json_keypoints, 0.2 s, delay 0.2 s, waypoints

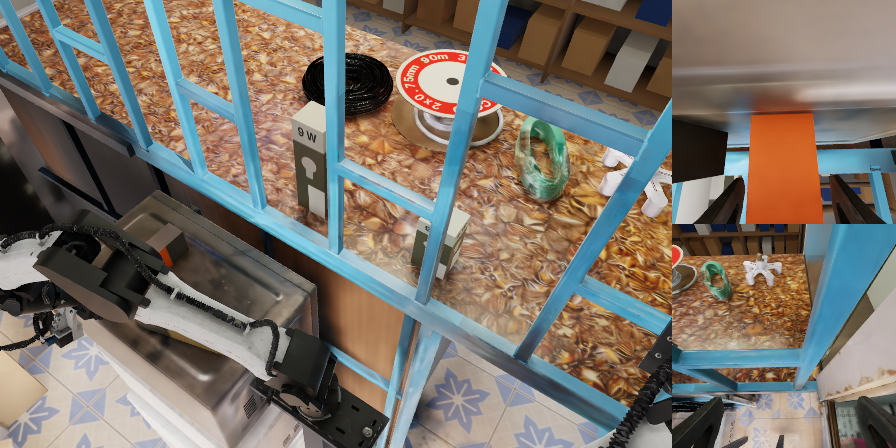R 188 -218 325, 83 -2 -55, -2 -100 0, 94. L -27 621 -4, 71 -1 -70, 3 100 2, 62. Camera -231 -22 828, 52 36 -78, 57 -82 0
{"right": {"points": [88.0, -215.6, 391.5, 189.3, -160.8, 325.3, 186.6, -274.7, 324.8]}, "left": {"points": [-112.3, 622.4, 79.9, -25.7, 662.4, -3.8, -28.0, 580.4, -5.1]}}

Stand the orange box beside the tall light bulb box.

{"right": {"points": [88.0, -215.6, 391.5, 189.3, -160.6, 325.4, 186.6, -274.6, 324.9]}, "left": {"points": [-113.1, 620.1, 55.6, -20.0, 659.5, -21.2, -21.8, 576.7, -21.2]}}
